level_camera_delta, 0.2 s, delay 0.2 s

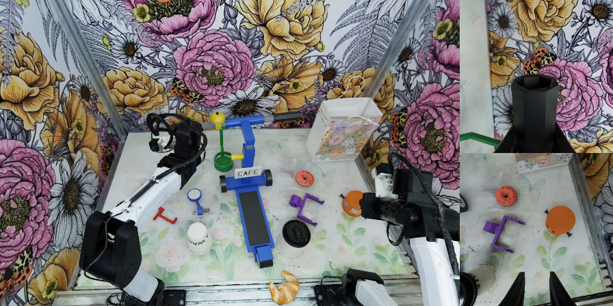R 407 622 325, 8 81 58, 99 1 -14, 26. L -158 570 585, -25 26 93, -6 -97 25, 32. Camera 860, 0 77 64, 100 0 0

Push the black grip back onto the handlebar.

R500500500500500500501 L494497495502508499487
